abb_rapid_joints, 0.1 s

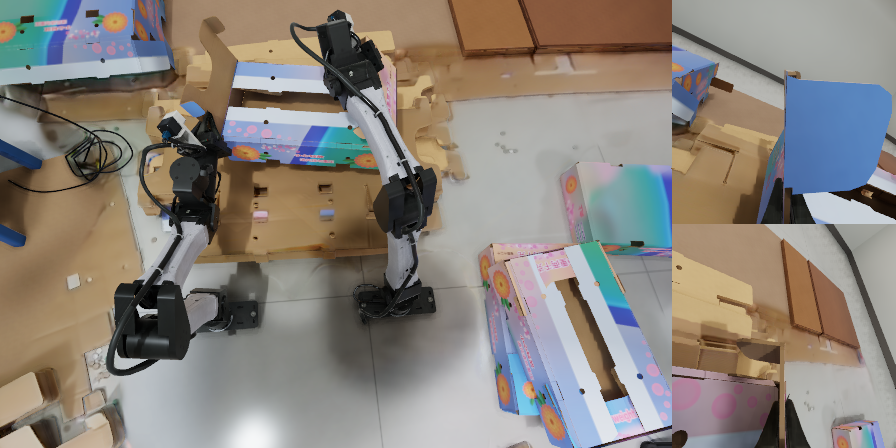R joints 18 113 120 -46 46 -19, 520 -190 338, 73 -52 -44, -10 -72 68, 3. L joints -7 68 33 40 -2 -26, 396 192 306, 99 -7 10, -11 -89 45, 3. Camera -151 -29 1017, 36 -6 -93, -8 -100 3
T_ROB_R: MoveAbsJ [18.0,113.0,119.8,-46.3,46.4,-19.3], vmax, fine, tool0;
T_ROB_R: g_MoveTo 2.8;
T_ROB_L: MoveAbsJ [-6.6,67.8,33.0,40.0,-2.3,-26.4], vmax, fine, tool0;
T_ROB_L: g_MoveTo 3.1;

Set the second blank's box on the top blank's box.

T_ROB_R: MoveAbsJ [17.6,113.7,122.2,-48.7,44.5,-17.0], vmax, fine, tool0;
T_ROB_R: g_MoveTo 0.0;
T_ROB_L: MoveAbsJ [-6.9,66.9,34.7,37.3,-2.7,-27.3], vmax, fine, tool0;
T_ROB_L: g_MoveTo 0.0;
